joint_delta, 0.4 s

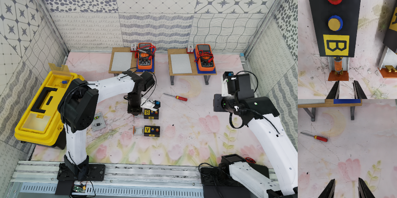R joints 12 55 55 -54 7 9, 258 -273 213, 58 0 -81, 0 -100 1, 36. L joints -39 114 83 -61 -3 51, 284 90 56, -2 5 -100, -100 -1 2, 23. Camera -143 -3 863, 53 3 -85, 3 -100 -2

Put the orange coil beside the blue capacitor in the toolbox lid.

L498507519520505524502
